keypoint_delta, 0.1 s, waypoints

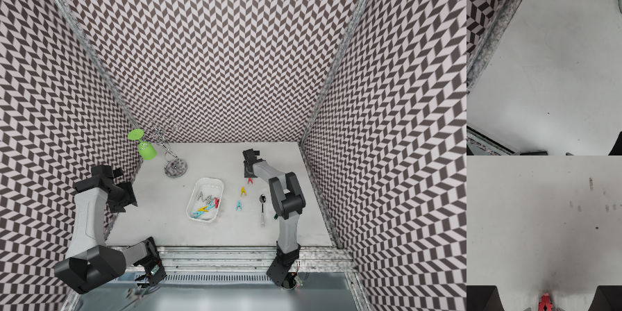R 87 849 539, -1 85 52, 100 1 0, 27. L -476 704 289, -15 96 26, 87 0 49, 49. Camera 881, -1 77 64, 100 2 0

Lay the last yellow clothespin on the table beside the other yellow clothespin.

R488453492484502490493500502 L501500498494499502502500506
